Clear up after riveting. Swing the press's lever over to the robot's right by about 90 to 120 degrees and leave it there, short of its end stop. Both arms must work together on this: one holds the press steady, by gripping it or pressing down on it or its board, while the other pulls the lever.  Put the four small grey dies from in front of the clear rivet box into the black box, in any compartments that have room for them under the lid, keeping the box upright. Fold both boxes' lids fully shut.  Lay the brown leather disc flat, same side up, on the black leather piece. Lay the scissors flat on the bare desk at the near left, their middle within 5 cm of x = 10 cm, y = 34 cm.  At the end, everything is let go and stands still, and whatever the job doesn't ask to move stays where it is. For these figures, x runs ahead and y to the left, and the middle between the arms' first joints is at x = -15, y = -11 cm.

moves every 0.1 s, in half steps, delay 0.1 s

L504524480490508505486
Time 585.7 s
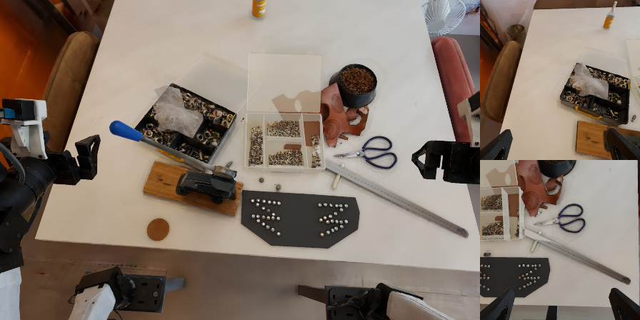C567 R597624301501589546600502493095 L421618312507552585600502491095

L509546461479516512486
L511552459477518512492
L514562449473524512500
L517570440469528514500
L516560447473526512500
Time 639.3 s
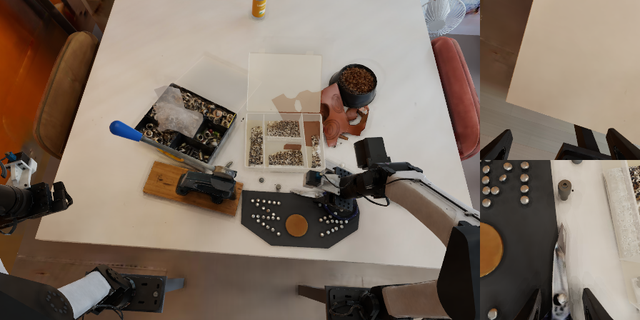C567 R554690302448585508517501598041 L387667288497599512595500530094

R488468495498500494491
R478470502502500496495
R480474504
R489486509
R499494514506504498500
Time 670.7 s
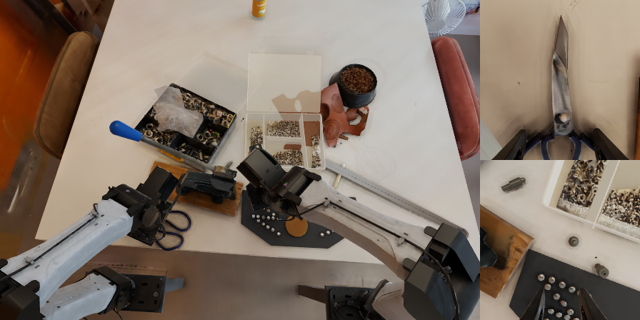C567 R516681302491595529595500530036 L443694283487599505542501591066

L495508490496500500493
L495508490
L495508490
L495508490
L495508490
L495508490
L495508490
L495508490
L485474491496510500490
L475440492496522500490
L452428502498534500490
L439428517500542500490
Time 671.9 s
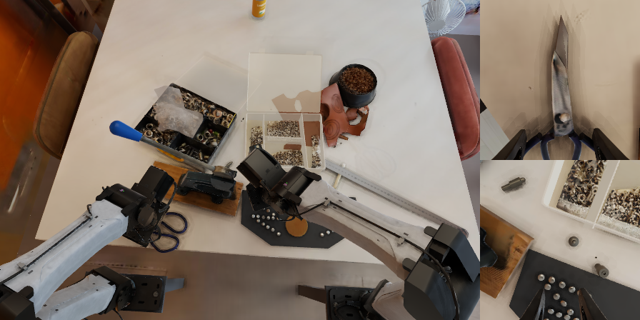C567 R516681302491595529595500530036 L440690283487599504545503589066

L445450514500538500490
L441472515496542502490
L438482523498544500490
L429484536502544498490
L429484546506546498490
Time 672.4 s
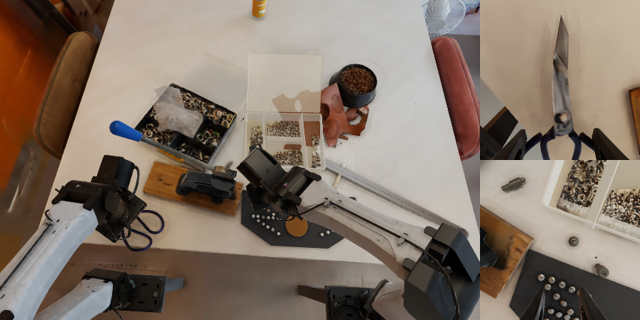C567 R516681302491595529595500530036 L425684284487599503559506581066

L430486554510550495490
L430486558510550495490
L429486562512550497490
L427486564514550497490
L425486566514550499490
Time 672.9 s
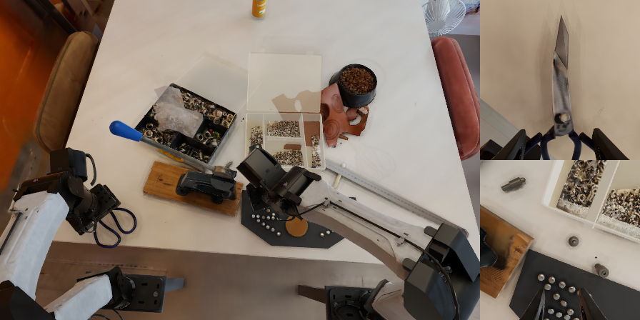C567 R516681302491595529595500530036 L409685289489599502574506567066

L423490566514548499490
L427494568516548499490
L439496563516542499490
L455504562516532501490
L466508559516522501490
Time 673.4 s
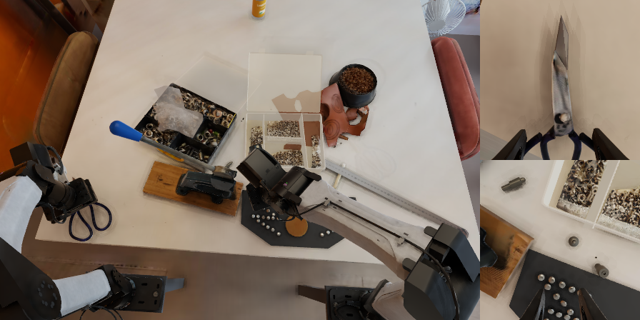C567 R516681302491595529595500530036 L394687294492600504587505550066

L472510556516514503490
L478500550516508503490
L482496548516504503490
L484496547516502503490
L483500545516502501490
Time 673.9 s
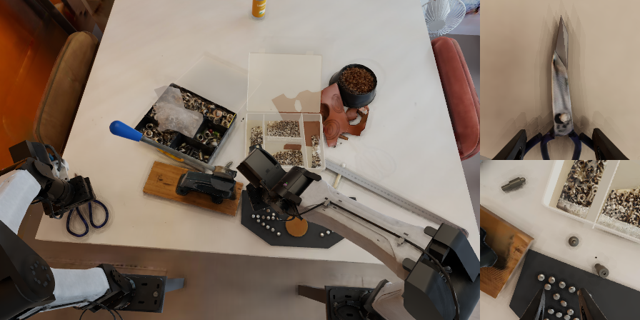C567 R516681302491595529595500530036 L391691298493600505590505544066

L485502543514502501490
L485500543514502501490
L487500541514502501490
L489502537512500501490
L493498533512500499490
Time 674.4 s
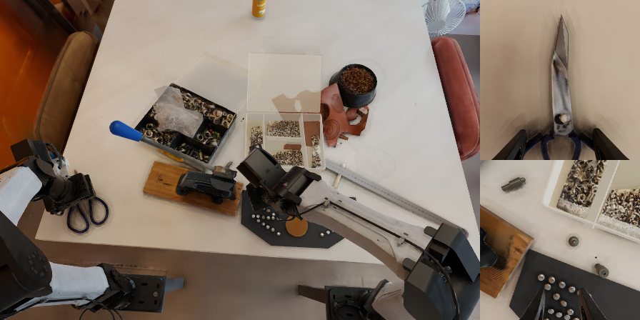C567 R516681302491595529595500530036 L390693301492599506590505543066

L494496529512500499490
L496496524510500499490
L496496524510500499490
L496496524510500499490
L496496524510500499490
L496496524510500499490
L496496524510500499490
L496496524510500499490
L496496520508500499490
L495496518508500499490
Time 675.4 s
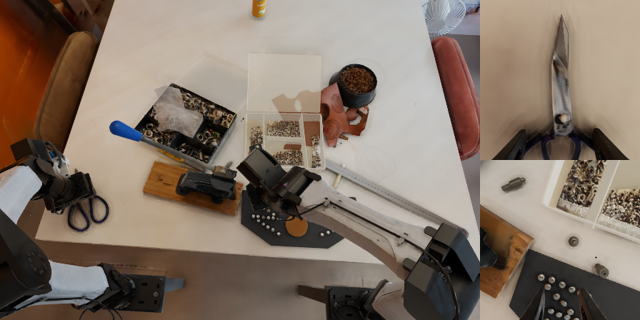C567 R516681302491595529595500530036 L390693302493599508590503543066

L495496516506500502490
L495496516506500502490
L495496516506500502490
L495496516506500502490
L495496514506500502490
L495496514506500502490
L495496514506500502490
L495496514506500502490
L495496514506500502490
L495496514506500502490
L495496512
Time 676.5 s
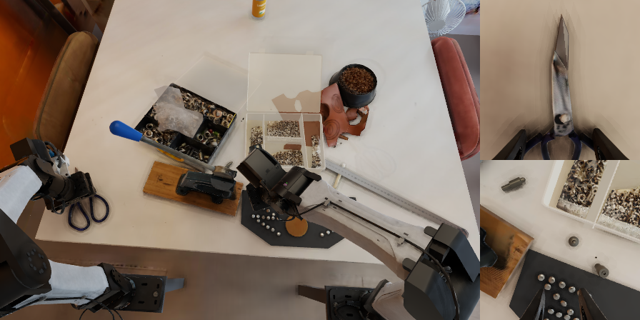C567 R516681302491595529595500530035 L390693302493599509590502543066

L495496510
L496496506
L496496506
L496498504
L496498504
R502520524 L496498504502500502520
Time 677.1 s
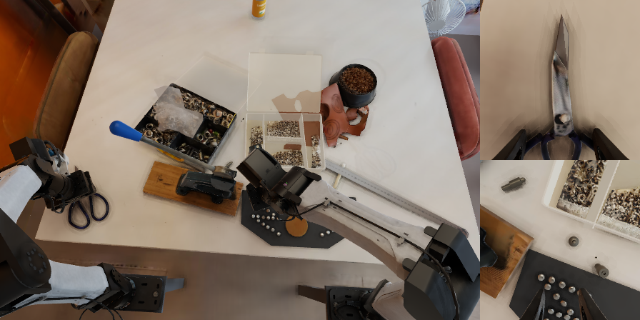C567 R516681302491595529595500530035 L389693303493599510590502543066

R504538546 L496498504502500502520
R502540546 L498496502500500502514
R502540548 L502468494
R491528545502496506500 L503444492
R487524543502496506500 L505430490
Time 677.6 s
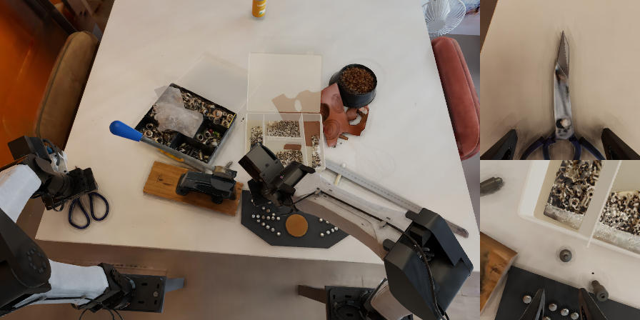C567 R518688307493596528596498529035 L388692306492599513590502543085

R491516535502496506500 L509442483
R488510529504496506500 L512450477494500496500
R488504525504498506500 L516458473492500495500
R490506523 L514458475492500497500
R494510521 L512458477494498496500
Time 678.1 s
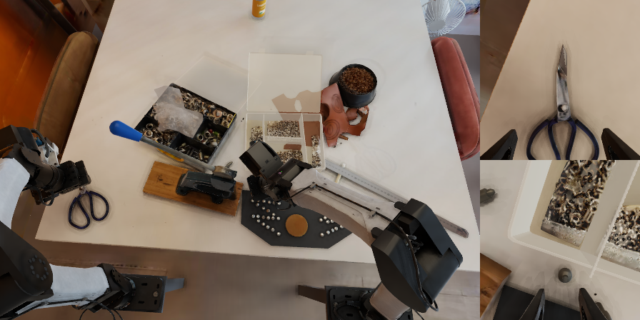C567 R517691310492596528595499530035 L388683307492599513590502543085

R496508520 L510460479
R496506520 L510464479
R495504518 L512468479
R495506516 L510468479
R495506516 L511466481
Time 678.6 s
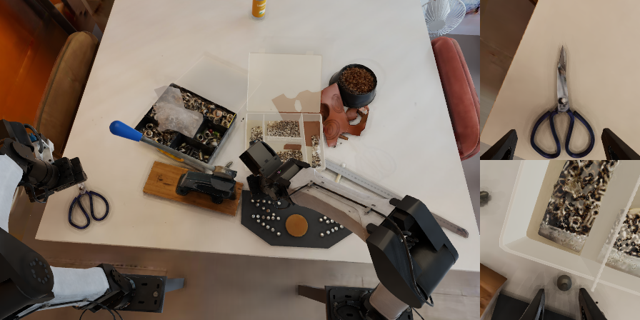C567 R517693311492596528595499530035 L387678307492599513590502543085

R495506514 L511472481
R497504514 L511478481
R497504514 L511482481
R497504512 L509484481
R497504512 L509484483
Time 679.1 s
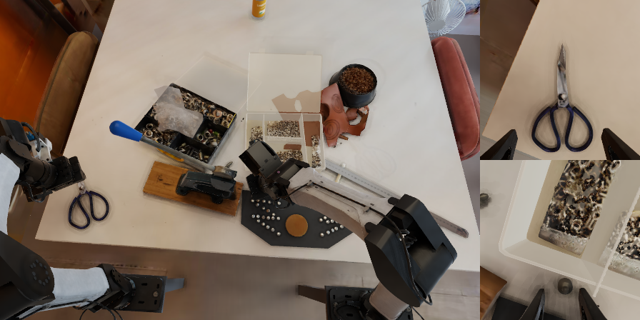C567 R517693312491595529595500530035 L388676306492599512590502543085

R497502512 L507484485
R497504512 L507484485
R497502512 L507484485
R497504512 L507484485
R497504512 L507484485
R497504512 L507486487
R499504512 L503490492
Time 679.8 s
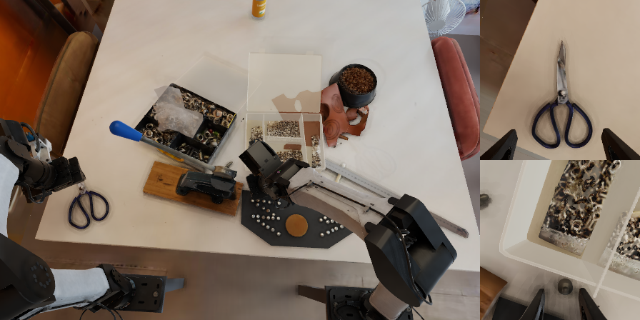C567 R517693312491595529595500530035 L388675305492599512590502543085

R497502512 L502498494
R499502510 L502500496
R499502510
R499502508
R499502508
R499502508
R499504508
R499502508
R499502508
R498502506
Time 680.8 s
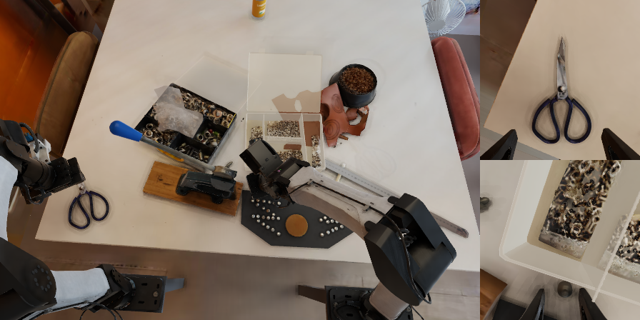C567 R517693312490595529595500530035 L389674305493599511590502543085

R498502506
R498502506
R498502506
R498502506
R500502506500500500495
R500502506500500500495
R500502504500500500494
R502502504500500500494
R502502504500500500494
R504502502500500498494
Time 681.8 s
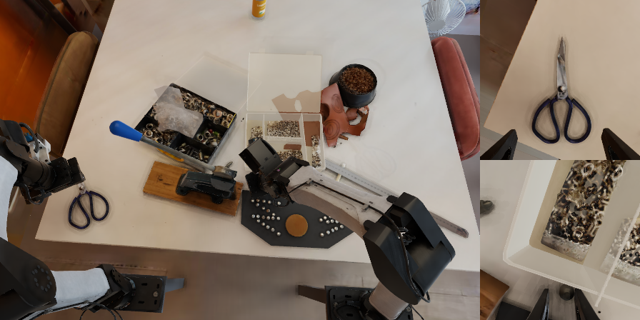C567 R516693313490595529595501531026 L389674305493599511590502543085

R504502502500500498494
R504502502500500498494
R504502502500500498494
R504502502500500498494
R506502502500500498494
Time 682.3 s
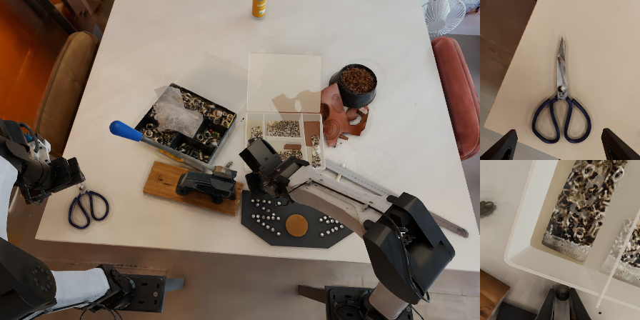C567 R516693313489595529595501531016 L389674305493599511590502543085

R506502502500500498495
R506502502500500498495
R504502502500502498495
R504502502500502498507
R504502502
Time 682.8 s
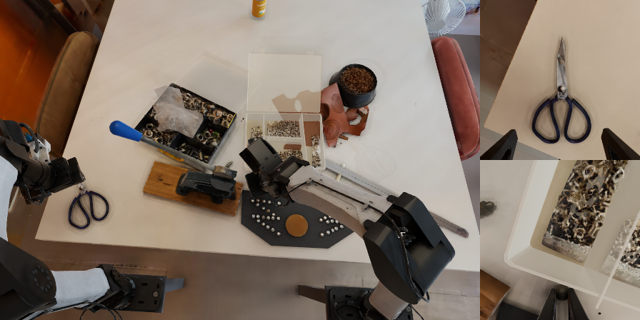C567 R516693313489595529595501531014 L389674305493599511590502543085

R504502500
R504502500
R504502500
R504502500
R504502500
R506502500
R504502500
R504502500
R504502502
R504502500
R504502500
R504502500
R504502500
R504502500
R504502500
R504502500
R504502500
R504502500
hold
R504502500
R504502500
hold
R502502498
R504466494
R503428490
R491394493502496502500
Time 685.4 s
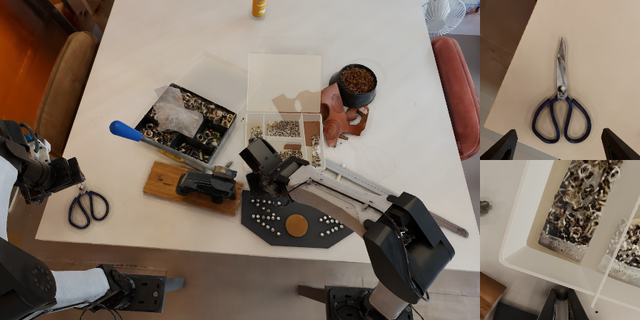C567 R517693313492596528595499531014 L389674305493599511590502543085

R474366500509490509500
R454376522515480515500
R443404539520470519500
R445438536517468515500
R437456539515462517500
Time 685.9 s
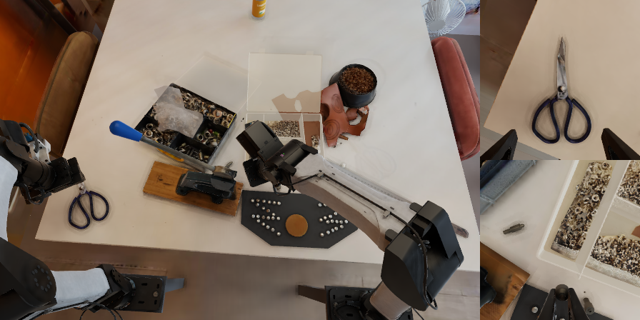C567 R514677317489594533594499535014 L389674305493599511590502543085

R428462552518460519500
R428464554518462519500
R422456560522460520500
R417450563524458522500
R420450556522460522500
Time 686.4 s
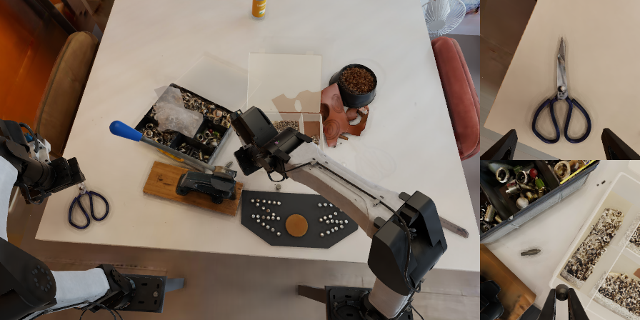C567 R506675327479591536586499551014 L389674305493599511590502543085

R418450559524458524500
R416450559524456524500
R422450554522460522500
R416460555522458522500
R410468553522454522500
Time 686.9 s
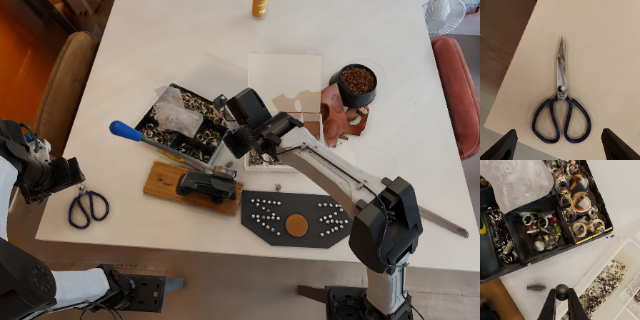C567 R495672339465585539574500567014 L389674305493599511590502543085

R421472540520460521500
R424494530513464517500
R425510520509466513500
R423516522507468511500
R429524514505472510500
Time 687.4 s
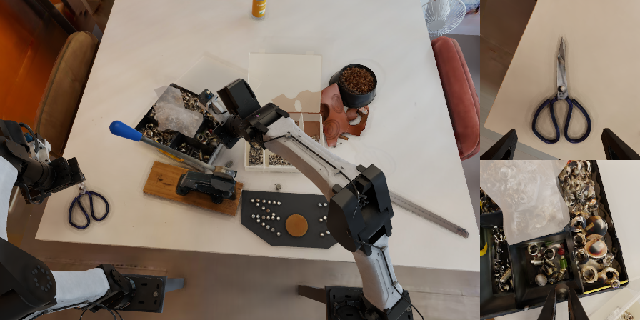C567 R485678348456582536562499578014 L389674305493599511590502543085

R434526505503476510500
R440520501505482510500
R440516501505484512500
R448500496505486512500
R455494489505486512500
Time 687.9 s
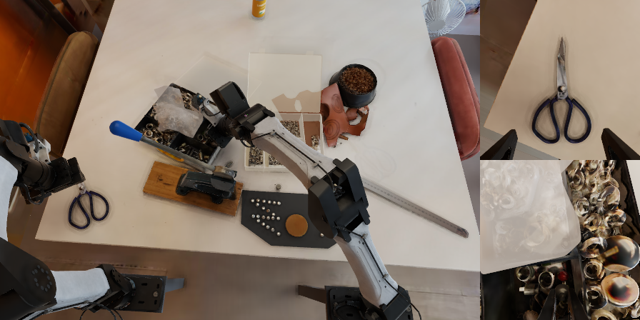C567 R481686351455583534559498581014 L389674305493599511590502543085

R463488485503488510514
R465488485503488510514
R465488485503488510509
R473488492503490508500
R473488492503490508500
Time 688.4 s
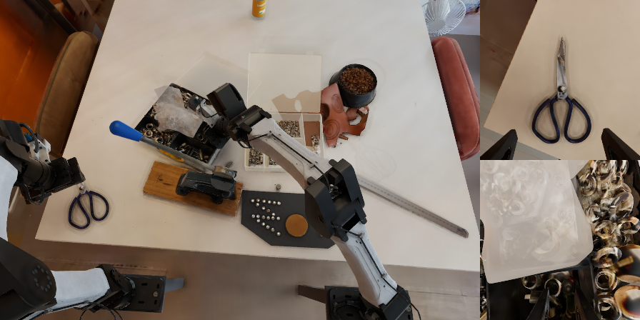C567 R479687351454582534558499581027 L389674305493599511590502543085

R473486492503490508500
R485440485503490508500
R498394478503490508500
R519366464501498508500
R537340455501504508500
R527354466505504512500
